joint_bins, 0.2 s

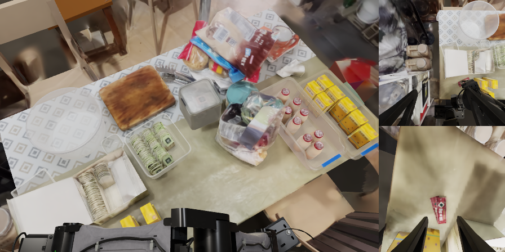R joints 62 122 100 -59 -1 -52, 203 155 61, 4 14 -99, 91 40 9, 55. L joints 13 78 100 -84 6 12, 280 291 306, 47 1 -88, 1 -100 -1, 92. Camera 76 -56 828, 38 -21 -90, -48 -88 0

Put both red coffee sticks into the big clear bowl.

128 131 128 129 127 126 154 128 128 128 128 128 128 255
